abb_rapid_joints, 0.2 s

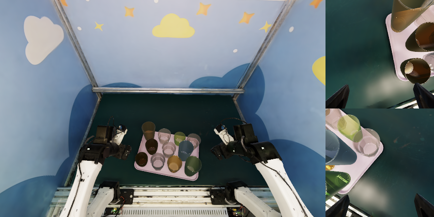R joints 10 51 58 -68 -9 -17, 198 -242 196, 44 24 -86, 49 -87 1, 96. L joints -4 48 53 -65 9 16, 199 270 175, 46 -17 -87, -36 -93 -1, 97. Camera -115 65 879, 64 -1 -77, 0 -100 2
T_ROB_R: MoveAbsJ [10.3,50.5,57.5,-67.6,-8.8,-17.3], vmax, fine, tool0;
T_ROB_R: g_MoveTo 96.4;
T_ROB_L: MoveAbsJ [-3.7,48.4,52.7,-65.4,8.7,15.8], vmax, fine, tool0;
T_ROB_L: g_MoveTo 97.1;

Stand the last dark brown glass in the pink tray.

T_ROB_R: g_MoveTo 97.1;
T_ROB_L: MoveAbsJ [-4.1,48.1,52.9,-65.1,8.5,15.5], vmax, fine, tool0;
T_ROB_L: g_MoveTo 97.5;
